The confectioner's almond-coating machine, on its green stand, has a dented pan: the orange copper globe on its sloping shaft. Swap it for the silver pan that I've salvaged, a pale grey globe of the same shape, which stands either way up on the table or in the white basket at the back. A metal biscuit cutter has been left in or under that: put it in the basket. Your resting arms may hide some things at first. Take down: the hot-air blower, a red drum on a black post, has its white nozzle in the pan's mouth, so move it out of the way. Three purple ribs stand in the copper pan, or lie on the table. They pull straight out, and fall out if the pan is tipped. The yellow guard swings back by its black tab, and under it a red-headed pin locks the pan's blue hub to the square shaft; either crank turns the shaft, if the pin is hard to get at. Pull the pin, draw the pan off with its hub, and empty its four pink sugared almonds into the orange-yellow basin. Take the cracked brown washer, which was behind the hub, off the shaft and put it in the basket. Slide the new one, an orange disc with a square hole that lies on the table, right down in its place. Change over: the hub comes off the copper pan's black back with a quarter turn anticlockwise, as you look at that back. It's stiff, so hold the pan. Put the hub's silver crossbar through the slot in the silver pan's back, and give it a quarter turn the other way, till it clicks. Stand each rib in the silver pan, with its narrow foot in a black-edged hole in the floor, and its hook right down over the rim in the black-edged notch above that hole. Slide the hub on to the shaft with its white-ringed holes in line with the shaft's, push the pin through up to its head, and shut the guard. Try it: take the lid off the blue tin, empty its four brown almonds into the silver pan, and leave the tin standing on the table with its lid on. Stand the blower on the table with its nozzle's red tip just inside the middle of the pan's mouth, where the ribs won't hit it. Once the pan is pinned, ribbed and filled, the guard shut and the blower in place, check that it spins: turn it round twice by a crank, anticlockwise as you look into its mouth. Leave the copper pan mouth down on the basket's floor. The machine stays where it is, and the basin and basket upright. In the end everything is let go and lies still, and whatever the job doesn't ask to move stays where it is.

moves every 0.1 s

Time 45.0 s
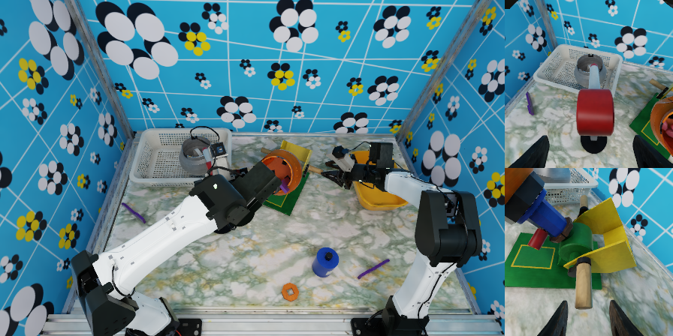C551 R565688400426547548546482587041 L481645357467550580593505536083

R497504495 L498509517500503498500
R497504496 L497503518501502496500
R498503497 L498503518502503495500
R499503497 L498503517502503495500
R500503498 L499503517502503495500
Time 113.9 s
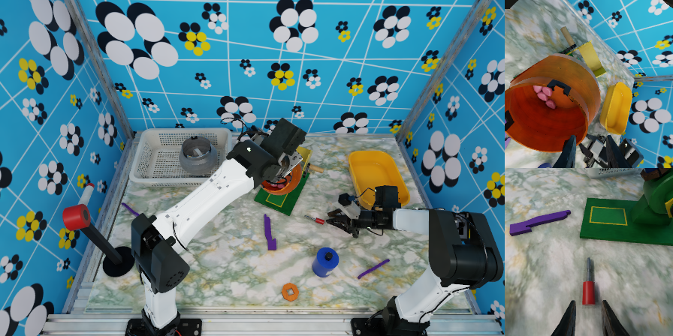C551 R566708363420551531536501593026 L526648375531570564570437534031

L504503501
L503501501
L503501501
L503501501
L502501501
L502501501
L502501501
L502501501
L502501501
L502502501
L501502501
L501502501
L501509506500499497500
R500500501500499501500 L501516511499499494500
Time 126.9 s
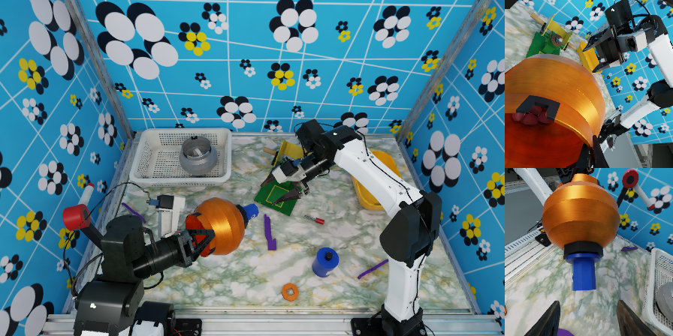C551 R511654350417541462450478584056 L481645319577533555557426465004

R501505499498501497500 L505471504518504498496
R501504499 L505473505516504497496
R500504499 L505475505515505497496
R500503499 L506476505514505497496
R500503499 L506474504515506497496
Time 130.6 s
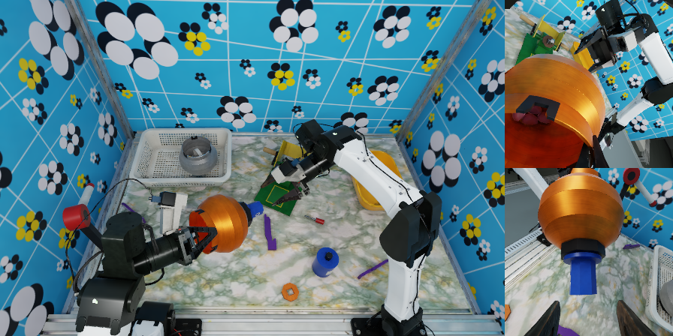C551 R511654350418543462451481585056 L482643319580529552553426459004

L501488505507500499496
L500489505507500500496
L500489505507499500496
L500489505507500500496
L500489505507499500496
L500489505507499500496
L500489505507499500496
L500489506507499500496
L500489506507499500496
L500489505506499500496
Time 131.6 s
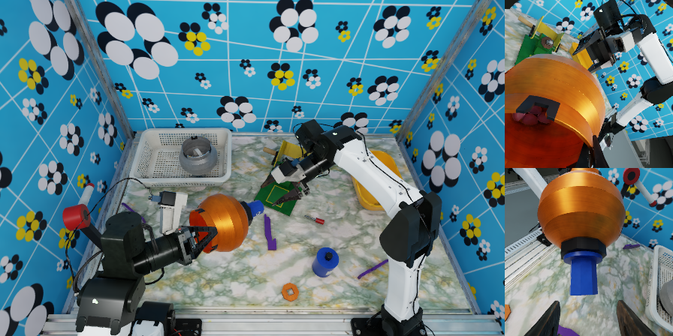C551 R511654350418543462451481585056 L482642319581528552553426458004

L499491505506499500496
L499491505505499500496
L499491505505499500496
L500491504505499500496
L500491504505499500496
L500491504505499500496
L499491505505499500496
R494504496498498500500 L498483507509497499496
R488507492495497500500 L497474509512496499496
R484511489492496499500 L498475508512496499496
R481511486491496498500 L497477508511496499496
R481509486490496498500 L497481507509496500496
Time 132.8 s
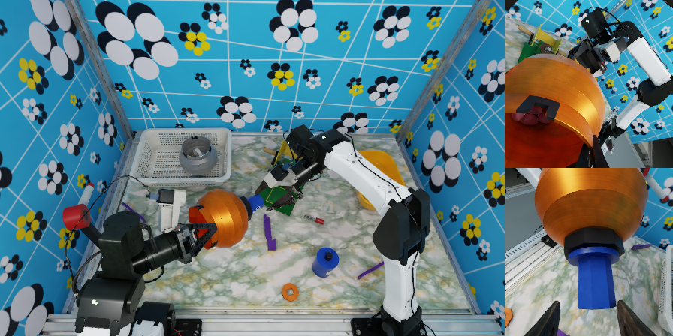C551 R507659348421543456447487584056 L482640320580525554553428455004

R482506487489496499500 L498483506507497500496
R482505487489496499500 L498484505507497500496
R483505485487497498500 L498485505507497500496
R489502487489498499500 L498486505506497499496
R494497490492499500500 L498486505506497499496
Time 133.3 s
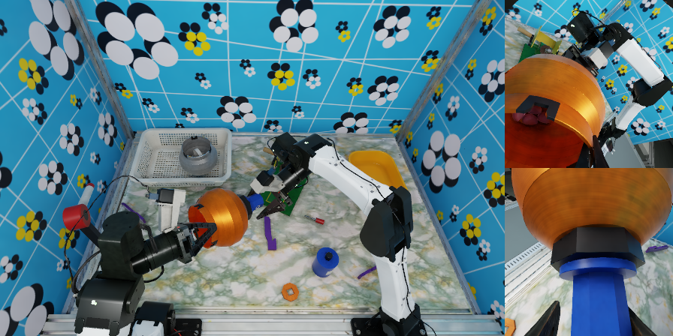C551 R501664344425542449443496582056 L482639320580525555553428455004

R498494494494500501500 L498486505506497499496
R498493496495500501500 L498486505507497500496
R499494496496500501500 L498486505507497500496
R499495496496500501500 L498486505507497500496
R500496495496500500460 L498486505507497500496
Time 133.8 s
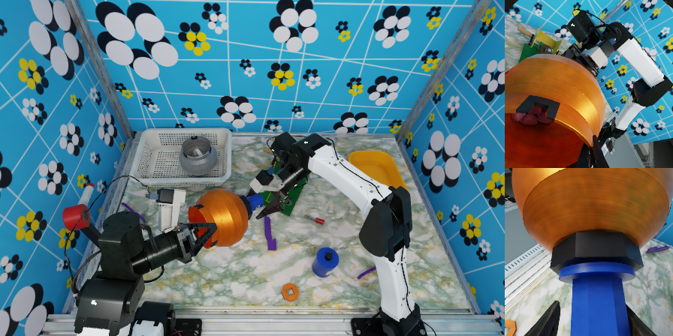C551 R501663345425541449443496582047 L482639320580525554553428455004

R500496496496500500460 L498486505507497500496
R500496495496500500463 L497486506507497500496
R500496495496500500465 L496486507507496500496
R500497495496500500465 L497486507507497500496
R500497495496500500465 L497486506507497500496
R500498495502502504490 L497485508503497498496
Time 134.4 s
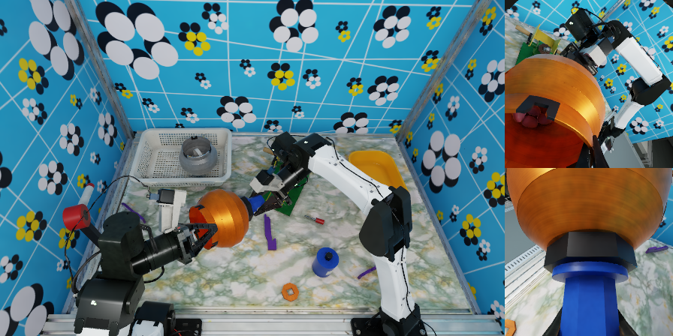C551 R501664345424541449443496582036 L483639320581525554552428455004

R500500495508504509490 L497485509500496495496
R500498496513506512490 L497485510496495493496
R498491499520507515490 L496482511497494493496
R495488504524507517490 L494479514498492493496
R494488505526508517490 L493479516497491493496
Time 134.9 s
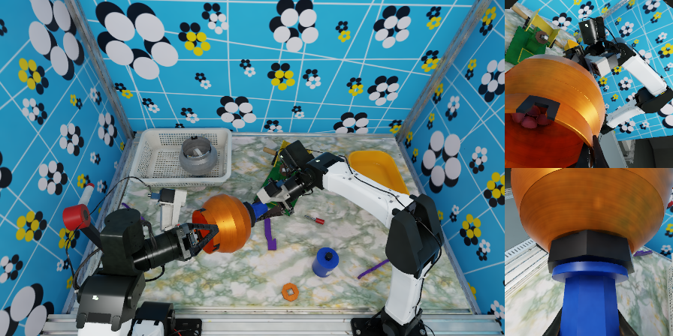C551 R502666342416537460450479584036 L483640319583526550546418466004

R494489505525508517490 L492480517497490493496
R495489504524508516490 L491481516497490493496
R495488503523508516490 L491480516497490494496
R496488502523507516490 L491480517498490494496
R497488501523507516490 L491480517498490494496
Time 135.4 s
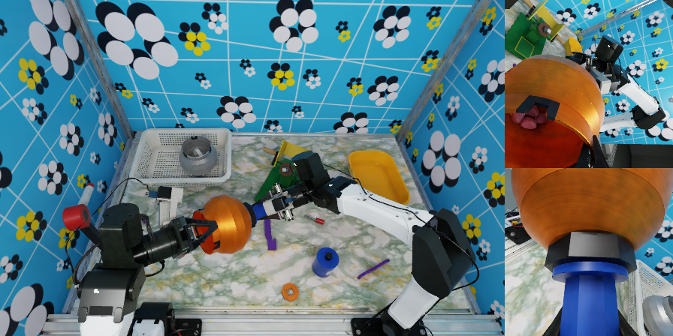C551 R502665343407530477464450579036 L483639321583526549539410481004

R497489500522507516490 L490481517498490494496
R498488499522507517490 L490480517498490494496
R499488499522507517490 L490479517498490494496
R499487497522507517490 L491479517499490495496
R500487496522507516490 L490479516499490495496
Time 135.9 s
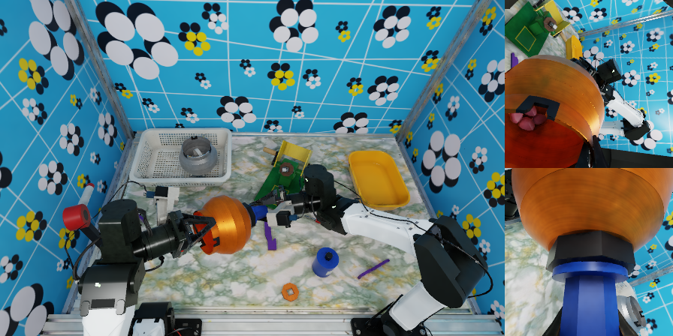C551 R501665344402517493482427566036 L481639323583526550532405496004

R501490495519506514490 L491480515501491496496
R501492495515504511490 L491480515502491497496
R501493494512502508490 L492481514504492498496
R501495494510501507490 L492482514505492499496
R501497492507500505490 L493484514505493500496
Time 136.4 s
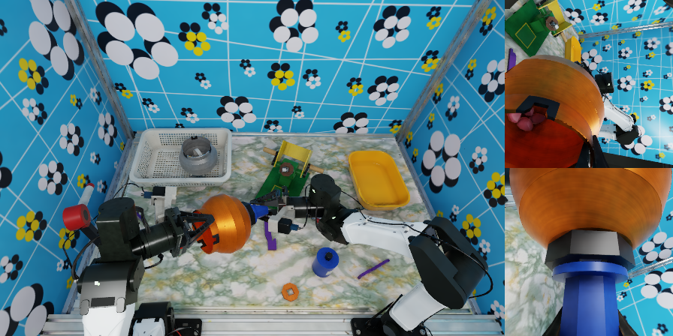C551 R501663345400508501494417555036 L481638324582525551528404502004

R500499491505499503490 L493485513505494500496
R500496492502497501490 L493485511508494502496
R500492493498495498490 L494484510511494504496
R500493493498495498490 L494484510510494504496
R501493492499496499490 L494484510510494503496
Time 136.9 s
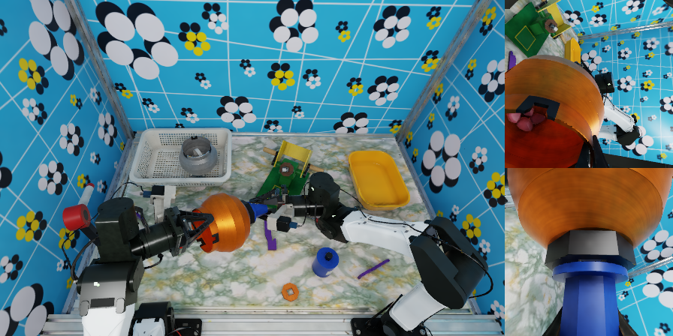C551 R501662346400509501493418557036 L480637324582525552528404501004

R506499492501496500490 L495486509509495503496
R510505493501496500490 L495487509508495503496
R513506494501496500490 L495487509508495503496
R514507495500496500490 L495487510508495503496
R514507495500496501490 L495487510508495502496
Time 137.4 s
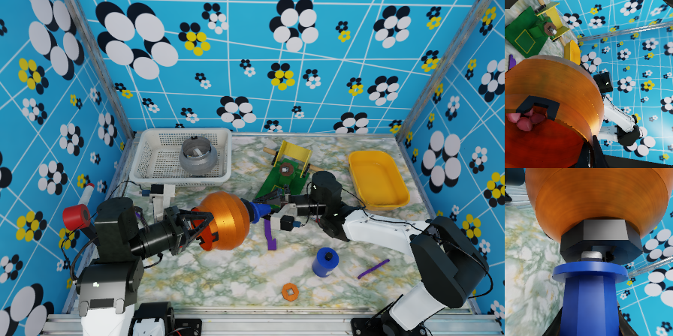C551 R503665346401510499491418557036 L480636325581524554529404498004

R513503497501496502490 L496489508507496502496
R513500501502498502490 L497494505503497501496
R512499503503498502490 L497497504501497501496
R509498501503499502490 L497497504501497501496
R505498498503499502490 L497497504501497501496
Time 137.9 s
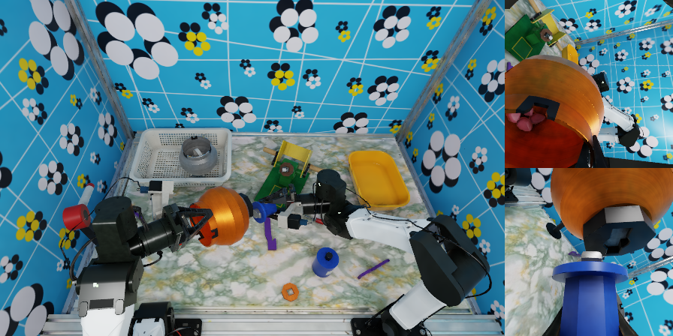C551 R507666348401510498490419557036 L480634326581522555530405494004

R503498496503499502490 L497497504500497501496
R503498497502499502490 L497497504500497500496
R502498497502499502490 L497497504500497500496
R502496498502500502490 L497501503499497500496
R501494499502500502490 L497504503497497500496
